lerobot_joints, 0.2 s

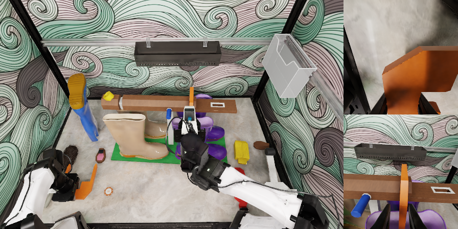R joints 53 69 52 15 56 -2, 315 -111 347, 100 -5 -1, -5 -100 5, 27. L joints 21 63 39 -67 0 -69, 139 356 70, 0 0 -100, 100 1 0, 40. Camera -127 -56 888, 64 1 -77, 0 -100 -1
{"right_j1.pos": 52.9, "right_j2.pos": 69.0, "right_j3.pos": 51.9, "right_j4.pos": 15.1, "right_j5.pos": 55.5, "right_j6.pos": -2.0, "right_grip.pos": 28, "left_j1.pos": 20.8, "left_j2.pos": 62.7, "left_j3.pos": 39.4, "left_j4.pos": -67.2, "left_j5.pos": -0.2, "left_j6.pos": -68.8, "left_grip.pos": 42}

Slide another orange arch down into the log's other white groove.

{"right_j1.pos": 58.2, "right_j2.pos": 72.4, "right_j3.pos": 47.1, "right_j4.pos": 29.0, "right_j5.pos": 54.9, "right_j6.pos": -14.3, "right_grip.pos": 29, "left_j1.pos": 17.6, "left_j2.pos": 68.3, "left_j3.pos": 45.0, "left_j4.pos": -67.6, "left_j5.pos": -0.4, "left_j6.pos": -63.2, "left_grip.pos": 0}
